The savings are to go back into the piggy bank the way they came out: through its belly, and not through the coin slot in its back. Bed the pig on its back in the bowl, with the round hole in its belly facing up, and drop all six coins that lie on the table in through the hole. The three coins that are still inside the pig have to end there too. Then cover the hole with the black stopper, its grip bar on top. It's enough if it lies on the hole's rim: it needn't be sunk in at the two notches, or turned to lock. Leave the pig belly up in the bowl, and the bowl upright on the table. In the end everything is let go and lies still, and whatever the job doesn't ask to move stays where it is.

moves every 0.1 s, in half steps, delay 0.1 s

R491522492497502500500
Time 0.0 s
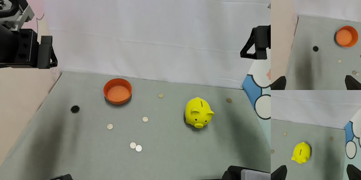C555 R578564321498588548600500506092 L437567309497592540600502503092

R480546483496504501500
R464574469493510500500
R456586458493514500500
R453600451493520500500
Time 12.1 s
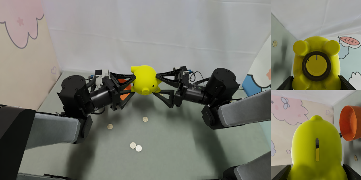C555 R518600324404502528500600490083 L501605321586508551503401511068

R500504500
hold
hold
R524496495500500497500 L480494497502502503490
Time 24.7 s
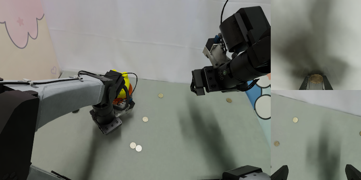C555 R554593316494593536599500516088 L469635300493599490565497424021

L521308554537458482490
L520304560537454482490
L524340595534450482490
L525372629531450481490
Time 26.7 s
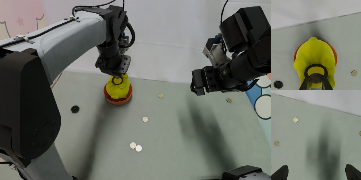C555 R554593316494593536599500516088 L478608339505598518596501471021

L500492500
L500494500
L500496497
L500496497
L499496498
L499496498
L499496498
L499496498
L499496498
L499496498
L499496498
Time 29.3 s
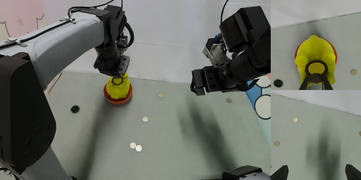C555 R554593316494593536599500516088 L478608337505598519596501471021

L502506499
L502504499
hold
L500502500500502500519
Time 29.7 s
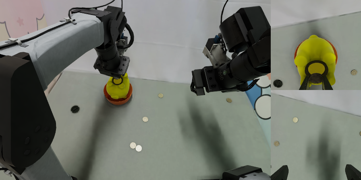C555 R554593316494593536599500516088 L478608337505598519596501471021

L500502500500502500519
L500502500500502500512
hold
hold
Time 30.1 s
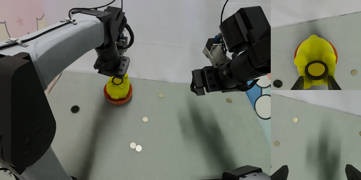C555 R554593316494593536599500516088 L478608337505598519596501471038

hold
L515482486
L527462472498504501500
L555452441494512505500
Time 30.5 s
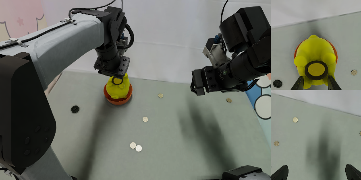C555 R554593316494593536599500516088 L478609336505598517596501471038

L583438427495518504500
L603444420498522504500
L605458413498522504500
L596502415494522505500
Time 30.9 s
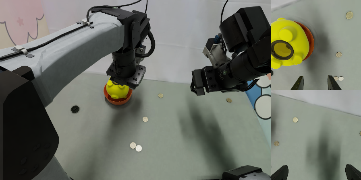C555 R554593316494593536599500516088 L491604322502600508590501457038

L585536423492522506500
L549580448489520508500
L520614470486520511500
L502624486482518513500
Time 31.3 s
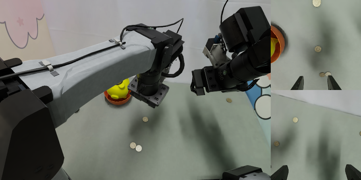C555 R554593316494593536599500516088 L505610312502600505583501444038

L494622489480520513500
L494594492484518509500
L497572492489514506500
L498544494492508503500
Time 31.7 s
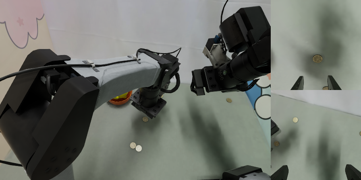C555 R554593316494593536599500516088 L504626312497600499578502437038

L497530492492506503500
L498520494492504503500
L499518496494502502500
L499518496494502502500
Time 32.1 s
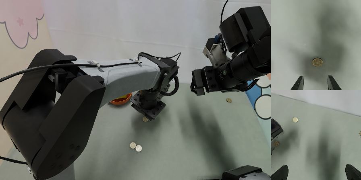C555 R554593316494593536599500516088 L504629312496600499576502435038

L499518496494500502500
L499514496494500502500
L499508498
hold
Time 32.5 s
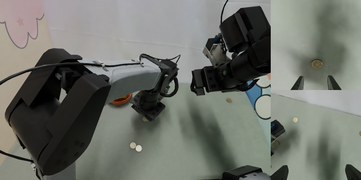C555 R554593316494593536599500516088 L504631311495600496576502435038

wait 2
L500508500
L502518499
L502518499
L498522494
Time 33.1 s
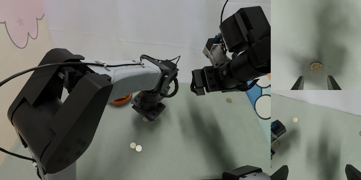C555 R554593316494593536599500516088 L505632311495600496576501435038

L499520496
L499522496
L499516496
L498516494
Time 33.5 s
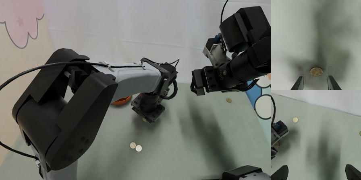C555 R554593316494593536599500516088 L505635311495600496576501435038

L499518496
L499520496
L498516494
L499508496
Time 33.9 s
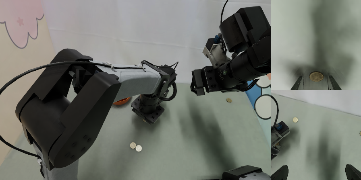C555 R554593316494593536599500516088 L504637311495600496576501435038

L499504496
L499504496
L499504496
L499504496
L499504496
L499504496
L499504496
L499504496
L499504496
L499504496
L499504496
L499504496498500501473
L499504496498500501473
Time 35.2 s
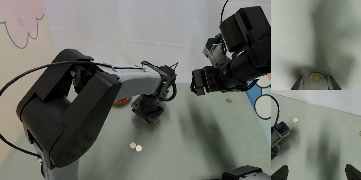C555 R554593316494593536599500516088 L505637311496600496576501435031

L498504497498500501487
L499504498500500503491
L498504497500500503491
L499504498500500503491
L497474500503496500490
L497442500504492499490
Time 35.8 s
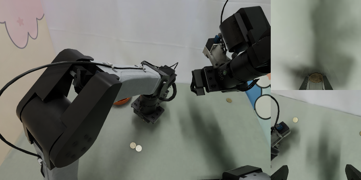C555 R554593316494593536599500516088 L505637311496600496576500435021

L500390503509484496490
L509338516519478488490
L518296544534472479490
L512286556540468477490
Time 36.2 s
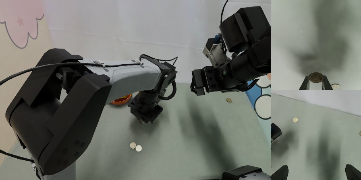C555 R554593316494593536599500516088 L502626307492599491580501440021

L470328580537468479490
L430370606534466482490
L396420621528466487490
L392446619527472490490
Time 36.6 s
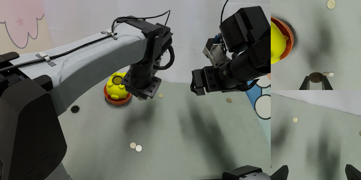C555 R554593316494593536599500516088 L497606318501600504590501456021

L409470602526482491490
L427486593526488491490
L451502565516494495490
L465520539509498498490
